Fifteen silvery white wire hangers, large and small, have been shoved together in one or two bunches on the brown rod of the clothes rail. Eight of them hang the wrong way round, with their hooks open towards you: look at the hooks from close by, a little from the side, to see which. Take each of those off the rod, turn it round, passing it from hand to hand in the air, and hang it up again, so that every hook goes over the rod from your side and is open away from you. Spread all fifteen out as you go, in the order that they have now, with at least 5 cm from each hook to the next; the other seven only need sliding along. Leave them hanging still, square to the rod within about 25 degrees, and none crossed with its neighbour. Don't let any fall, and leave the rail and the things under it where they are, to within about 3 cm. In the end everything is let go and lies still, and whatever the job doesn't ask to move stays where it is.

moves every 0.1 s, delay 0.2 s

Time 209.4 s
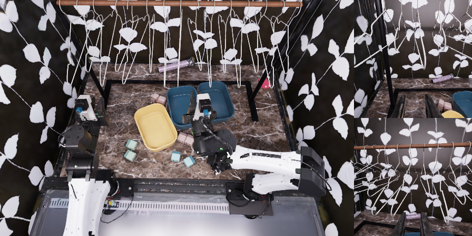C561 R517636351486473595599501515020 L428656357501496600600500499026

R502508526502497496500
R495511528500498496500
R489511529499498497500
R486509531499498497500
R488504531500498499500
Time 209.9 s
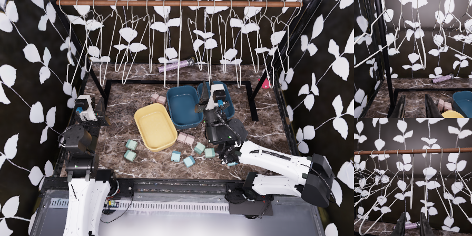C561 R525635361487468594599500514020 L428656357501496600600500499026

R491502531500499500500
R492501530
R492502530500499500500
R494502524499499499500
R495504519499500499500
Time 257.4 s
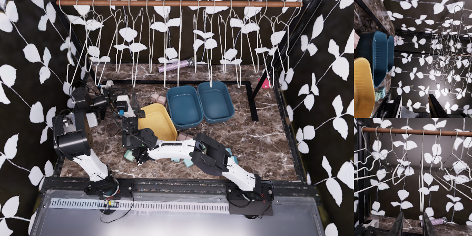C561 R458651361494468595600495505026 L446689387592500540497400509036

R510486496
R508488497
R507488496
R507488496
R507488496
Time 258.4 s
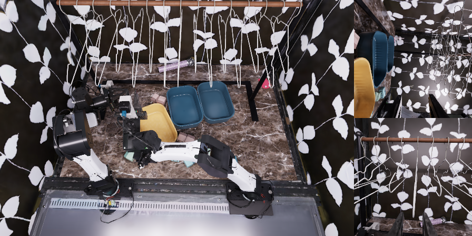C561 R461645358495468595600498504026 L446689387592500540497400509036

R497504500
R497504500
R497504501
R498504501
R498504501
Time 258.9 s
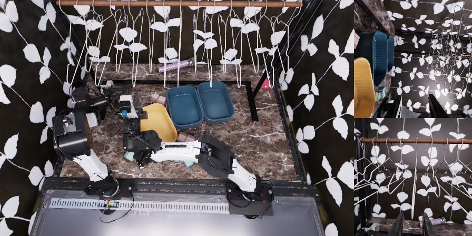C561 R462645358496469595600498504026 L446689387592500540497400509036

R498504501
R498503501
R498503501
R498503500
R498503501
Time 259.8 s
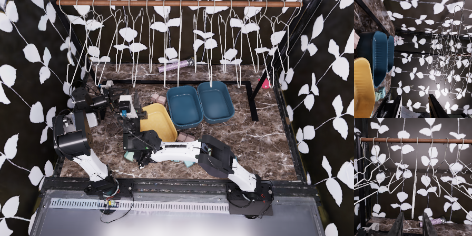C561 R461645358495469595600498504026 L446689387592500540497400509036

R499502500
R499502500
R499502500
R499502500
done
